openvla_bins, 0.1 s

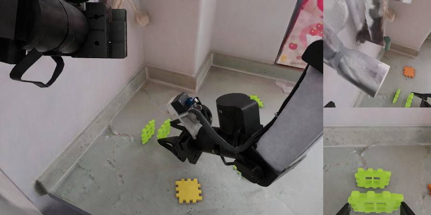R 17 62 566, -78 -7 63, 52 -64 57, 54. L -113 -112 374, 6 -20 98, 100 3 -5, 92. Camera 494, -2 -71 -70

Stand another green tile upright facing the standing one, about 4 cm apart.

128 129 129 129 128 129 136 128 128 128 128 128 128 255
